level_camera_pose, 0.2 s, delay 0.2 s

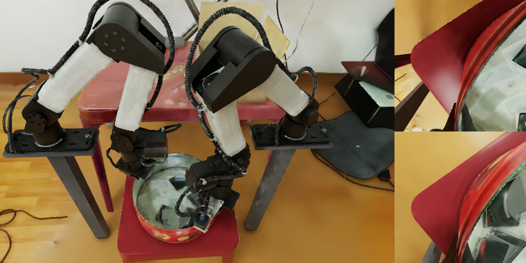R 78 699 345, -8 97 -21, -87 3 48, 3. L -150 697 468, 3 99 15, 90 4 -42, 4. Camera 516, 3 72 69, 100 -4 0
R519675336492597479413503548003 L462674367503599515590504458004

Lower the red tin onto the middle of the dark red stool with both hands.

R521675338492598483413501549000 L463676367507598518591501459000
